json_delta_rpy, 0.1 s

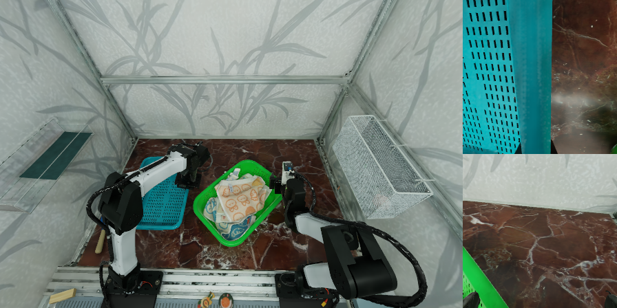R 391 -274 138, 96 -4 -29, -1 -99 11, 92. L 346 154 89, 8 24 -97, -4 -97 -24, 12. Camera -68 -66 820, 64 3 -77, 2 -100 -2

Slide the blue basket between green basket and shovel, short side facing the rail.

{"left": {"position": {"x": -0.7, "y": 1.2, "z": -2.1}, "rotation": {"roll": -0.1, "pitch": -0.1, "yaw": 0.6}, "grip": 0.00}}
